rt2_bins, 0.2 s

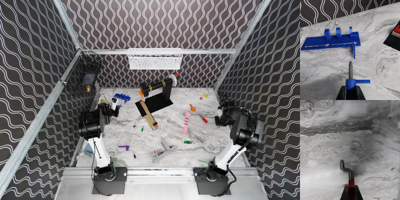R 333 -471 29, 12 -17 -98, -15 -98 15, 6. L 484 333 47, 82 -33 -46, -40 -92 -5, 13. Camera -125 62 900, 63 0 -78, 0 -100 0

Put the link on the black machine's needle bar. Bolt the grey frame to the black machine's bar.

0 140 138 132 119 120 144 255 129 105 133 125 119 127 255
